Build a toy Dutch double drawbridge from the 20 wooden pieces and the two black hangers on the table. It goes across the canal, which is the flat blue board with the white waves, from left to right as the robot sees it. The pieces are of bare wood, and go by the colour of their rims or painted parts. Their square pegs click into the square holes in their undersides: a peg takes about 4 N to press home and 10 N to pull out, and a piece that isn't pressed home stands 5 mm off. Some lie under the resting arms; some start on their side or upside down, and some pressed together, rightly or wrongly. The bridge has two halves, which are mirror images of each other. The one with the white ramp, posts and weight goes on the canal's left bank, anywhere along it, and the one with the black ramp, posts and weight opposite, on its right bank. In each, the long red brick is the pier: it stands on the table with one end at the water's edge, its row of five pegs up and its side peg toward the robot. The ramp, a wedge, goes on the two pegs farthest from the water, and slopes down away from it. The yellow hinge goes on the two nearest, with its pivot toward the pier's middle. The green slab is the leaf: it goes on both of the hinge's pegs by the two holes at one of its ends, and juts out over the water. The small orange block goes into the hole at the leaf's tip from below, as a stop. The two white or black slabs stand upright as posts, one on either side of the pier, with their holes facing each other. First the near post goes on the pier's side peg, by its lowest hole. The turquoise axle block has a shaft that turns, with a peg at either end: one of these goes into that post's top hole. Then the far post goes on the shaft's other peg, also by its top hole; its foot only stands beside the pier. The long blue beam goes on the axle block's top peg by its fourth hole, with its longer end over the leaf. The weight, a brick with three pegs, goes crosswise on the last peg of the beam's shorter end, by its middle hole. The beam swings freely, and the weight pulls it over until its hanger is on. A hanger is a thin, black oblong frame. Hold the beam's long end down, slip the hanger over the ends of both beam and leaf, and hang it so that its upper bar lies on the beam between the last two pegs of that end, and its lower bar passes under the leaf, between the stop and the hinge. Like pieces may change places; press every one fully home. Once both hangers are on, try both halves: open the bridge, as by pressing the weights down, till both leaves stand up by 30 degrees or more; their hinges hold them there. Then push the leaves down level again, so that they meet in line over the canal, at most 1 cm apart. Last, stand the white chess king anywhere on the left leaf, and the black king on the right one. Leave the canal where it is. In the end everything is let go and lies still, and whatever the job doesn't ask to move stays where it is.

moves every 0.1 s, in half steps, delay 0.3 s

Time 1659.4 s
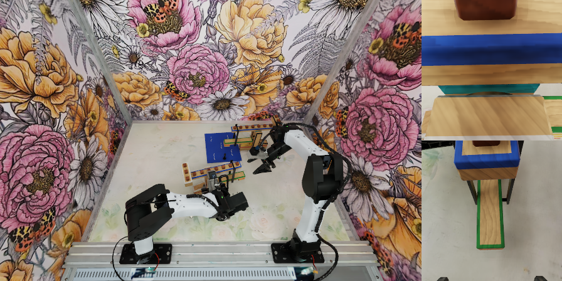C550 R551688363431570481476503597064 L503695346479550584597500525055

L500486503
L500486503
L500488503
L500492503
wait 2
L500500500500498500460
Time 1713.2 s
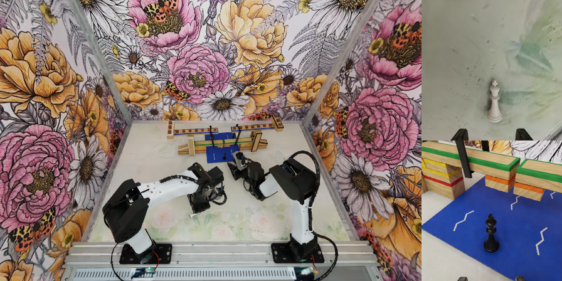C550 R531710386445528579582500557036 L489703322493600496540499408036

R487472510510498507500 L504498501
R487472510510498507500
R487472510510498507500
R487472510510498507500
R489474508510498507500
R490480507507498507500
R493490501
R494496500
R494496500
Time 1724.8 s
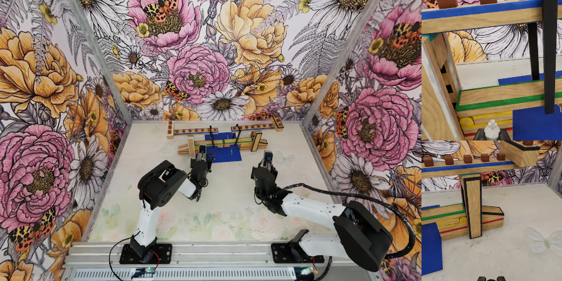C550 R565679367524524594597494477010 L492692395500508600600507499010

R504474501510504507492 L506466509513498487491
R504474501510504507492 L508466509513498487491
R504474501510504507492 L508466509513498487491
R504474501510504507492 L508466509513498487491
R504474501510504507492 L508466509513498487491
R503476503510504507492 L507466507513498487491
R500482503507504507492 L506468509511498489491
R500488503506502506492 L501478507509498492491
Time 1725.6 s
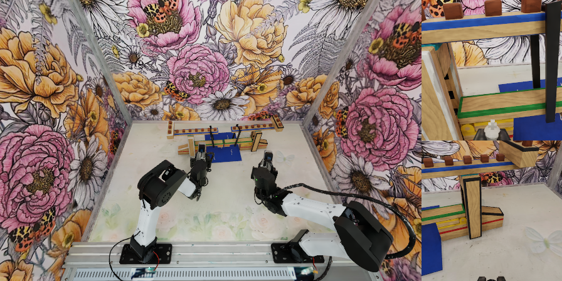C550 R565678367524523594597495476010 L492692395500507600600506499010

R499492501 L500484506506498494491
R497492503 L500486503507498496491
R497494503 L501486504507498496491
R497494503 L503488503507498496491
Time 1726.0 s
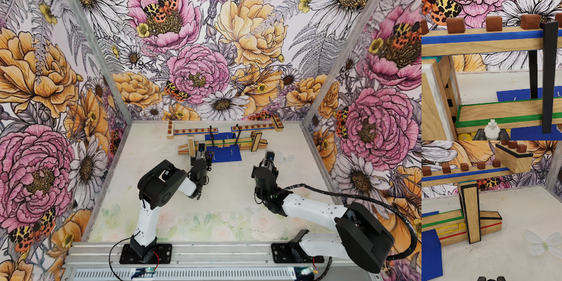C550 R566677367525521594597497475010 L492689395500504600600503499010

R497494503 L500490503504498496491
R499496501 L500490503
R499496501 L500490503
R499496501 L500490503
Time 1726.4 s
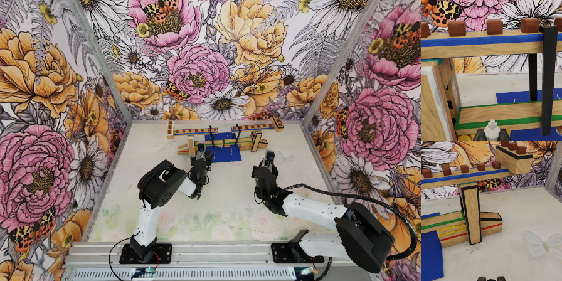C550 R566677367525521594597498475010 L492689396500503600600502499010

R499496501 L500490503
R499496501 L500490503
R499496501 L500490503
R499496501 L500490503
L499490504
L499492504
L500492503
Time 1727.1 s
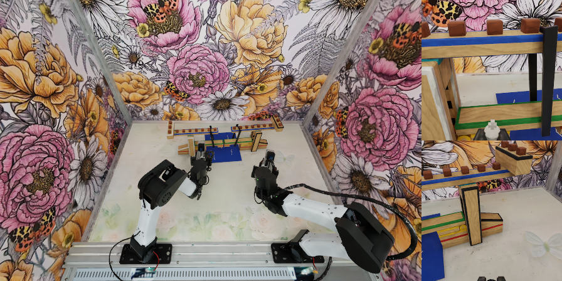C550 R566676367525520595597499475010 L492689396500503600600502499010

L499494501
L499496501
L499494518
L501492535
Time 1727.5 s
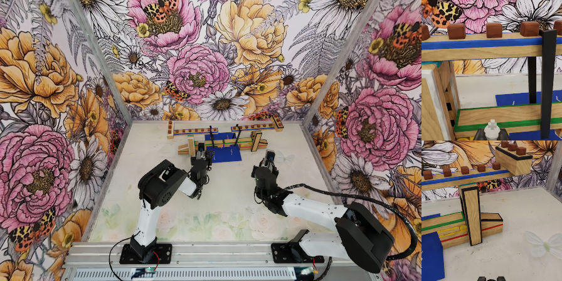C550 R566676367525520595597499475010 L492688396500503600600501500010

L504492547
L501500550
L501510544
L506516540494504503491
L506518525494506503491
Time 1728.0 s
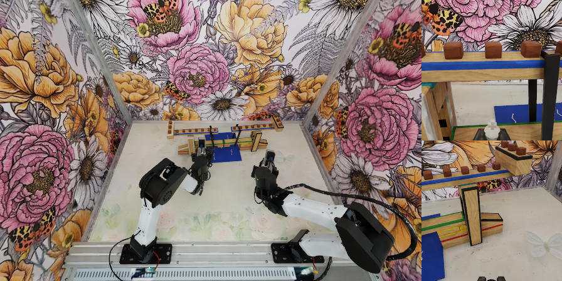C550 R566676367525520595597499475010 L493685402499499600600498501010

L506518523494506503491
L504516521494504503491
L506514523496504504491
L504516518496504504491
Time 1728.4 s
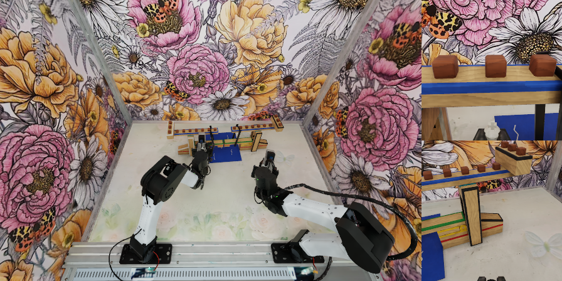C550 R566676367525520595597499475010 L493685406499499600600498501010

L503522511496502504491
L503524508496502504491
L503524506496502504491
L501520504
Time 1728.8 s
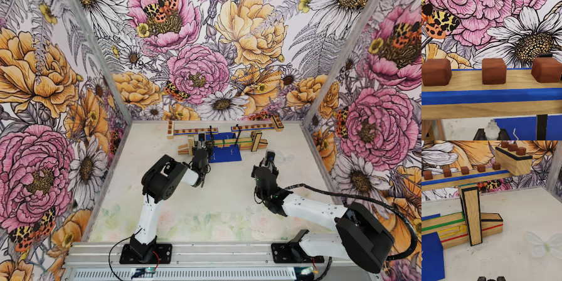C550 R566676367525520595597499475010 L493685409500499600600498500010

L501516504
L501514504
L501512504
L501510504
